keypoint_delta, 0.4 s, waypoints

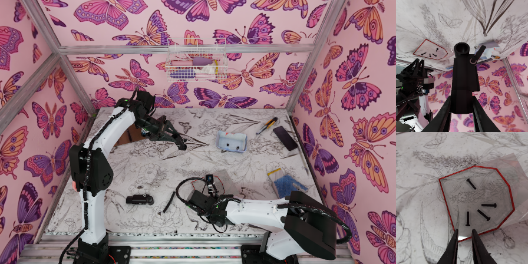R 35 842 310, -9 83 55, 100 5 8, 19. L -102 687 520, 76 64 -6, 22 -17 96, 30. Camera 884, 0 78 62, 100 1 0

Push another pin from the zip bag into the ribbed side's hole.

R499499502508498506499497504 L500500500492505472506495529
